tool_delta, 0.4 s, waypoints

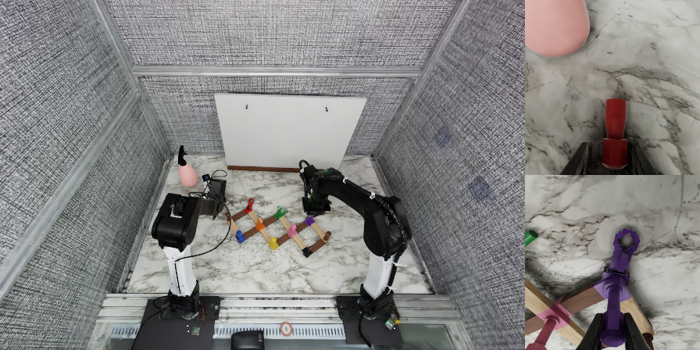R 210 810 452, 0 100 0, 100 0 5, 19. L -242 871 585, -33 68 66, 90 1 43, 39. Camera 886, 0 77 64, 100 0 0

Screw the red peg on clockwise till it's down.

R500500500500500500481 L502505502497500502499
